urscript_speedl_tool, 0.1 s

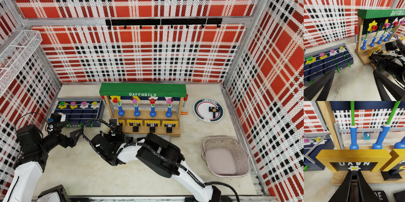R -185 805 485, 5 31 95, 100 2 -6, 13. L -362 687 422, 45 35 82, 88 -1 -48, 92. Camera 877, -1 77 64, 100 1 0

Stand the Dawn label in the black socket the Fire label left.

speedl(in_tool([0.000, 0.000, 0.000, 0.00, 0.00, 0.00]), a=5) # right
rq_move(255) # right
speedl(in_tool([0.000, 0.000, 0.000, 0.00, 0.00, 0.00]), a=5) # left
rq_move(0) # left
